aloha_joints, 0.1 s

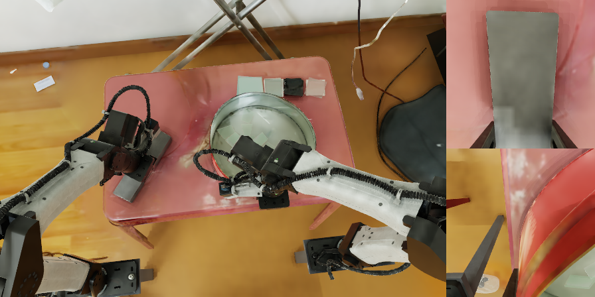R joints 50 85 55 -59 0 -38, 155 -122 68, 0 1 -100, 100 -3 0, 4. L joints -23 91 48 -32 3 12, 278 184 24, 22 -15 -97, -57 -82 0, 52. Camera 3 -9 856, 33 -3 -94, -11 -99 -1
[-0.398, 1.582, 0.831, -0.558, 0.055, 0.204, 0.55, 0.878, 1.490, 0.963, -1.032, -0.001, -0.667, 0.04]

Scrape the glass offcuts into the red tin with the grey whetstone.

[-0.396, 1.581, 0.829, -0.563, 0.056, 0.217, 0.11, 0.873, 1.525, 0.956, -1.022, -0.007, -0.681, 0.00]
